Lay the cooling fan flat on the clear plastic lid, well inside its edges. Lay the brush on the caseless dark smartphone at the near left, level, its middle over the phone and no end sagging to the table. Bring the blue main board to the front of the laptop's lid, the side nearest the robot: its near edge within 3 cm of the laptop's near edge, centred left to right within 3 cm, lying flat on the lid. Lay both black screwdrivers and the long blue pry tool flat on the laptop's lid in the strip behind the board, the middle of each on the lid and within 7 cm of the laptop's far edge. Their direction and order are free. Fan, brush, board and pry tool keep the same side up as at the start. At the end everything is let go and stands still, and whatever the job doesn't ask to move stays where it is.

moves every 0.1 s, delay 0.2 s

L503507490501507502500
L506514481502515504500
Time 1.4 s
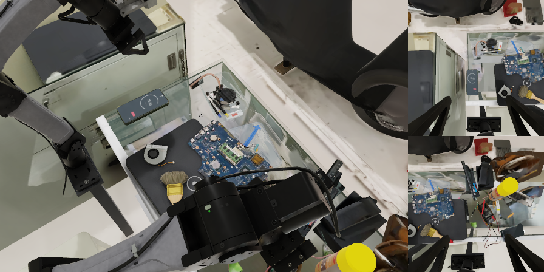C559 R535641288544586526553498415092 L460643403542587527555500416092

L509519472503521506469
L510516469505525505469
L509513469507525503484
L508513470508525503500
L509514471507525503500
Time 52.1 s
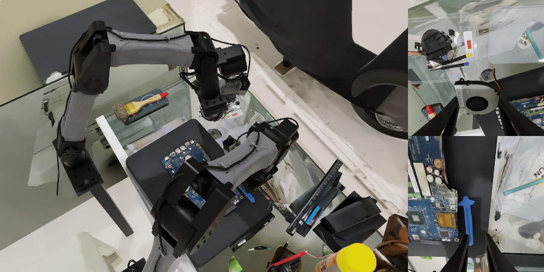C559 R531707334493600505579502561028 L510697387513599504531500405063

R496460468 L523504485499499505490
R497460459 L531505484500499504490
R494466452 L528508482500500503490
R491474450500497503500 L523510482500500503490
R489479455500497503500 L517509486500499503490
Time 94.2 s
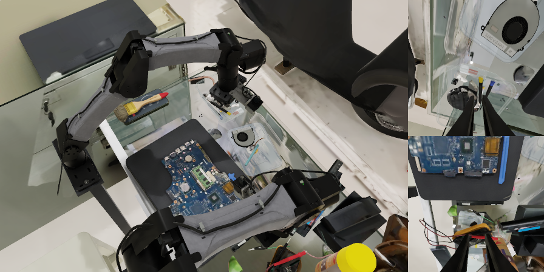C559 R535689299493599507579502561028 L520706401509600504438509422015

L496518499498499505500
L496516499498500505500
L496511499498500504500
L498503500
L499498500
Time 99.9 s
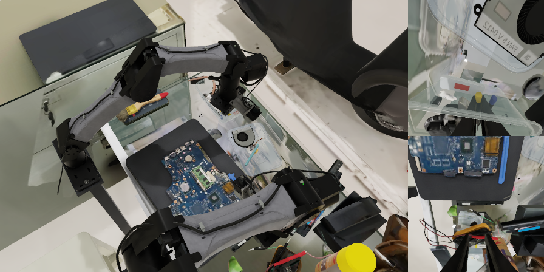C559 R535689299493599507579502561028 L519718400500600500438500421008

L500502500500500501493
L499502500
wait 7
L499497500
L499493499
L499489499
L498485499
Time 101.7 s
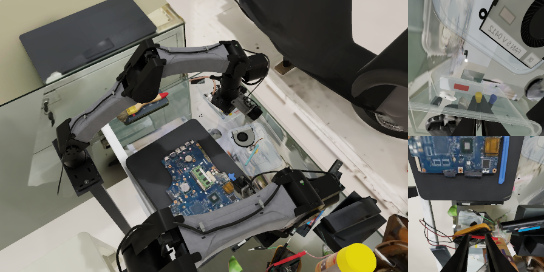C559 R535689299493599507579502561028 L520718401500600500438500421008

L495486499
L496486499
L497487499
L498490499
L498493500
L499494501
L500494501
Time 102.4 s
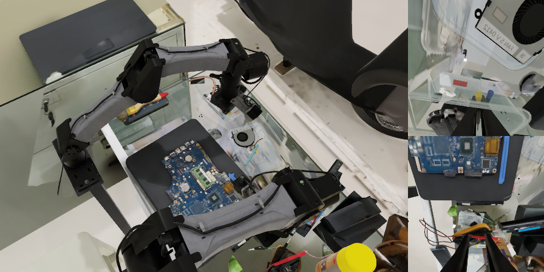C559 R535689299493599507579502561028 L519716400498600499438498421008

L501494501
L502494501
L501494500
L502494500
L502494500
L501495501
L501495501
L501496500
hold
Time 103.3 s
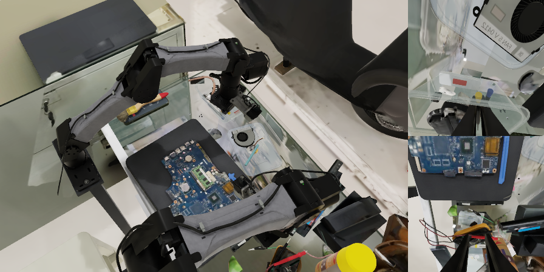C559 R535689299493599507579502561028 L519715400498600500438498421007

hold
L500503500
L500503500
L500503500
L498502498500502500493
L495501496500505500493
L495497495500506500493
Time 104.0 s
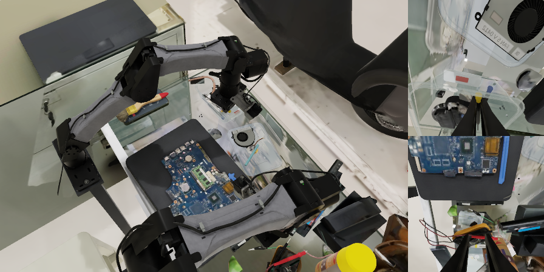C559 R535689299493599507579502561028 L519714400499600500438499421007

L500491496501507498493
L505484498501506495493
L505482498502505495493
L504474498502504494493
L504469498503504493493
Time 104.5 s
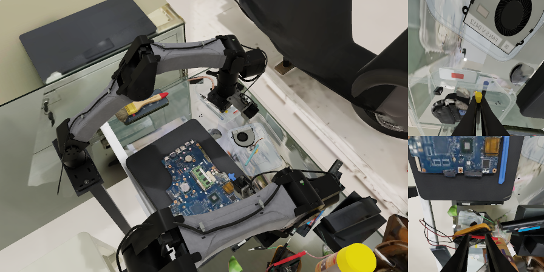C559 R535689299493599507579502561028 L516712400498600500436498423007

L503464497503504492493
L502462496503504491493
L499470486502505493493
L497478476501506495493
L497489465501508497493
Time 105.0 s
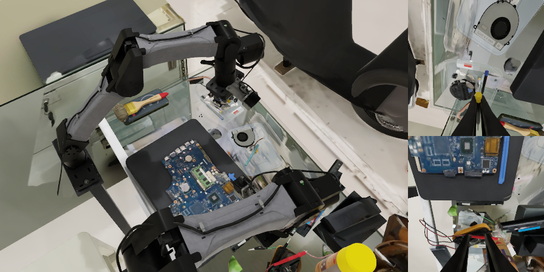C559 R535689299493599507579502561028 L517698400508600504436508424007

L500495460501509496493
L502499459501508495493
L504500462501507494493
L506501463501506493493
L506503462500506493493
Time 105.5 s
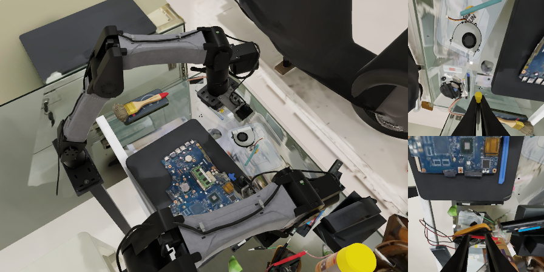C559 R535689299493599507579502561028 L511693385507600503429507430007

L505505460500506494493
L505506459500505496493
L506513465499504498493
L506521472499503501493
L507528485499501502493
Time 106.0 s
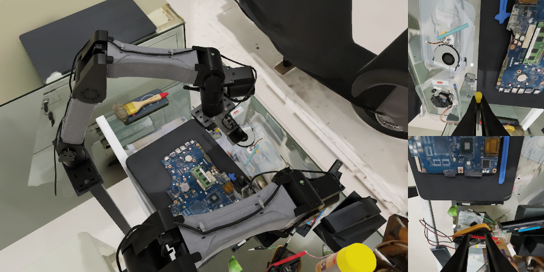C559 R535689299493599507579502561028 L508695369508600502423507437007

L508532493499500503493
L508535497499500503493
L507539497499500505493
L506538497499501505493
L507535497499501504493
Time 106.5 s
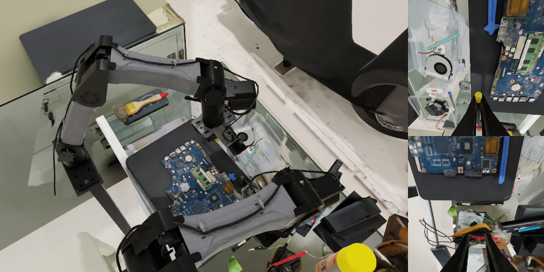C559 R535689299493599507579502561028 L508699364506600501422505438007

L506532497499501503493
L506530497499501503493
L505530497499501503493
L505531497499501504493
L505531497499501504493
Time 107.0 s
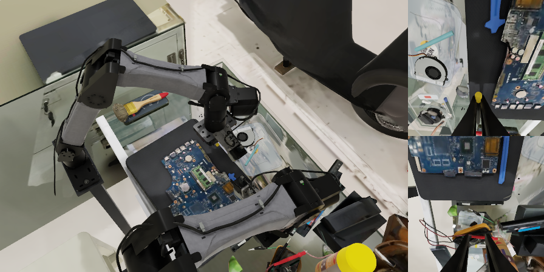C559 R535689299493599507579502561028 L508704364503600501422503438007

L504528497499501503493
L505524497
L505521497
L504520497
L504520497
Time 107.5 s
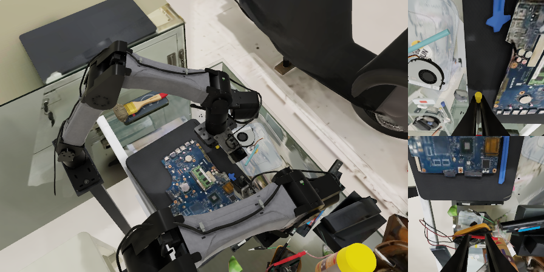C559 R535689299493599507579502561028 L509707364501600501422501438007

L503520497
L502519497
L501513497
L502505497
L502504497
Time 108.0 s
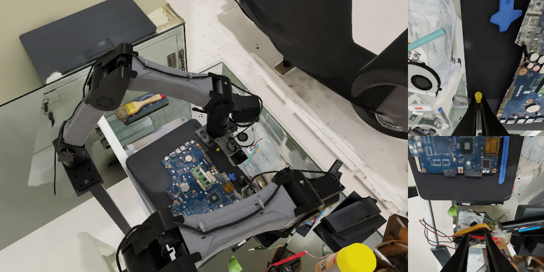C559 R535689299493599507579502561028 L509711364499600501422500438007

L502504497
L502504497500501500514
L502504497499501500510
L502504497499501500507
L498504494
L498504494
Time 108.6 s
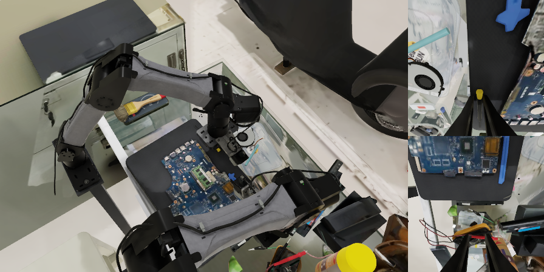C559 R535689299493599507579502561028 L510711365501600502422502438017

L498504495
L499493495498501500500
L499481495498500497500
L499470495498500495500
L499458495498500493500
L500442495499501489500
L500426499500500486500
L501426515501500486500
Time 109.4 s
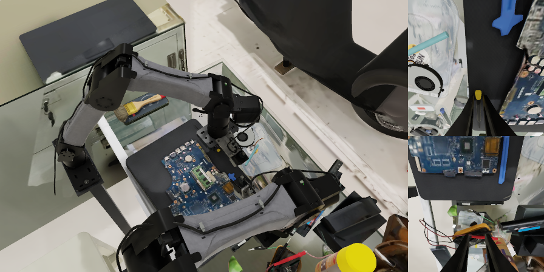C559 R535689299493599507579502561028 L510710364502600501421502438017

L503433530502501487500
L502452543502502493500
L500467553502502498500
L498475548
L497487544500503504500
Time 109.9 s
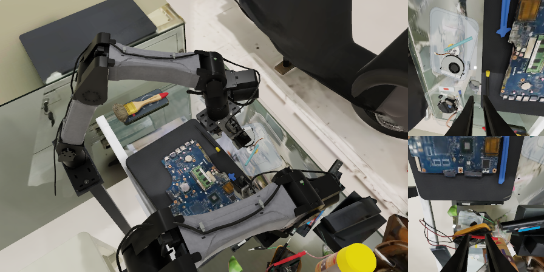C559 R535689299493599507579502561028 L513693370515599501421512439017

L495494542499504507500
L496493539499504506500
L493495539499504505500
L491497533499504504500
L492498529499503503500
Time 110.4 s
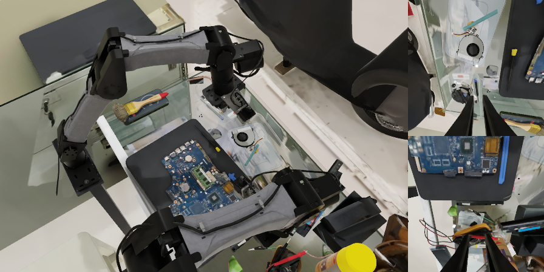C559 R535689299493599507579502561028 L517692387513599502420511441017

L492496520499502503500
L492498513499502503500
L492499508499501503500
L492501507499501504500
L492502507499500504500
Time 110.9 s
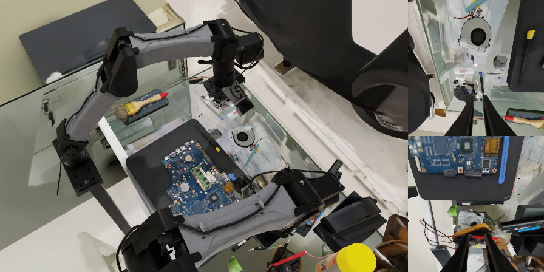C559 R535689299493599507579502561028 L517695395509600501418508443017

L492501508499499504500
L492499508499499503500
L493497508
L493497508499499503500
L493496508
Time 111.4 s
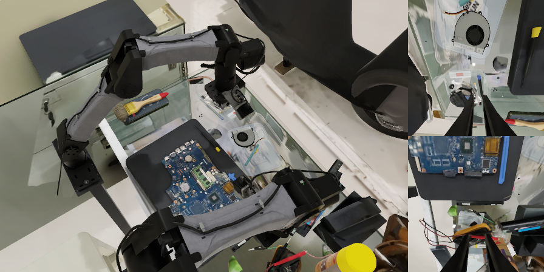C559 R535689299493599507579502561028 L516700395505600499417504444017

L493495508
L491492507
L491489507
L491489507
L491489507
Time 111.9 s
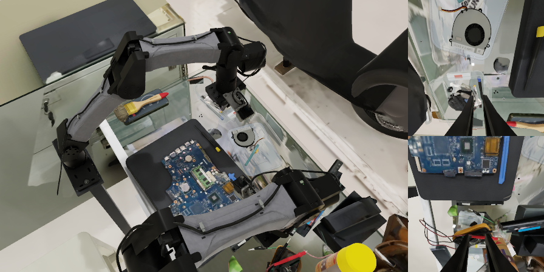C559 R535689299493599507579502561028 L517702395504600498417502444017

L493489507
L496490505
L498492501
L499495499
L500496499
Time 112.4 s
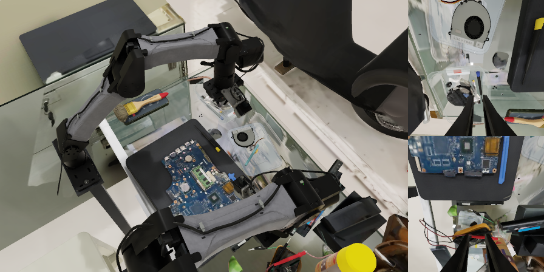C559 R535689299493599507579502561028 L515701397502600498418501443017

L501496499
L501496499
L501496500
L501496499
L501496500
L501496500
L501496500
L501496500
L501496500
L501497500
L501498500
hold
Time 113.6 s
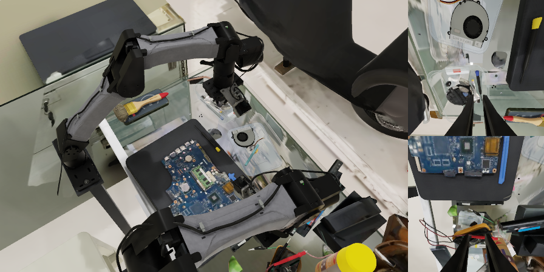C559 R535689299493599507579502561028 L514700397502600498418500443017

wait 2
L501503500500498500500
L502506501499495501500
L502509501499493501500
L502512501498491502500
L501518500497491503500
L501522500497492504500
L501528500497493505500
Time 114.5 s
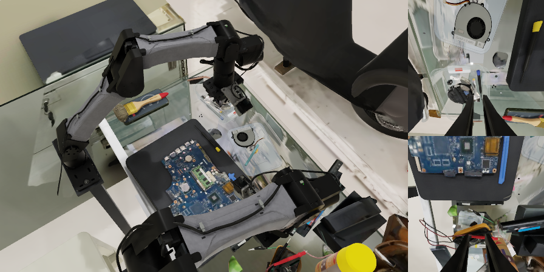C559 R535689299493599507579502561028 L515699397503600498420502440017

L500534500497495507500
L500539500496496508500
L499544500496497509500
L497544499496497509500
L497542499496497509500
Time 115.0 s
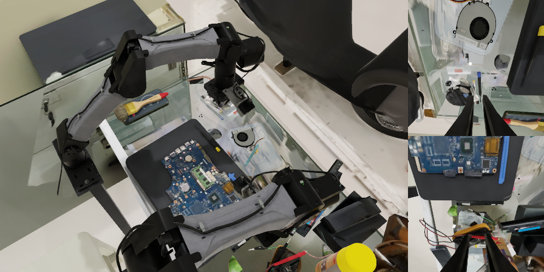C559 R535689299493599507579502561028 L515702397502600497422500437017

L497536499497497508500
L498536499497497507500
L497535499497497507500
L497534499497497507500
L497535499497497507500
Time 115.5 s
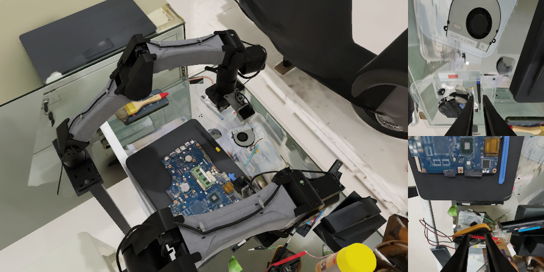C559 R535689299493599507579502561028 L515708397497600496423495437017

L497535499497498507500
L497534499497498507500
L498534499497498507500
L497531499497498506500
L495528498497498506500
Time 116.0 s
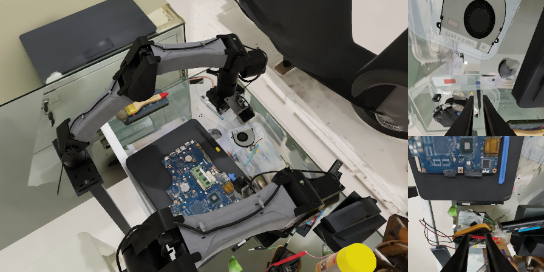C559 R535689299493599507579502561028 L515711397495600495423493437017

L495526498497498506500
L494526498497498506500
L494525498497498506500
L495526498497498506500
L495523499498498506500
L496516499499498504500
